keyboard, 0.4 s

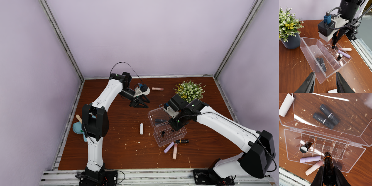R 177 733 354, -14 97 18, 82 1 58, 18. L 28 657 447, 85 45 -28, -27 -9 -96, 37. Camera 868, -2 78 63, 100 2 0

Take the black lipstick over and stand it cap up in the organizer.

R> a1 f11 x18
